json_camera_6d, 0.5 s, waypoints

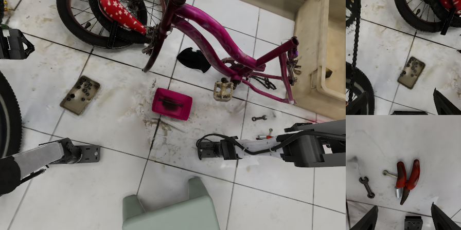R 511 102 675, -16 21 96, 3 98 -21, 73. L -415 -173 398, -14 -28 95, 99 -1 14, 92. Camera 721, 13 -22 -97
{"right": {"position": [0.511, 0.102, 0.675], "rotation": [0.987, 0.006, 0.159, 0.028, 0.977, -0.210], "gripper": 0.073}, "left": {"position": [-0.415, -0.173, 0.398], "rotation": [0.025, -0.960, -0.278, 0.990, -0.015, 0.139], "gripper": 0.092}}

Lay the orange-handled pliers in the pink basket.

{"right": {"position": [0.510, 0.125, 0.734], "rotation": [0.985, 0.106, 0.135, -0.071, 0.968, -0.240], "gripper": 0.074}, "left": {"position": [-0.415, -0.173, 0.398], "rotation": [0.025, -0.960, -0.278, 0.990, -0.014, 0.139], "gripper": 0.092}}
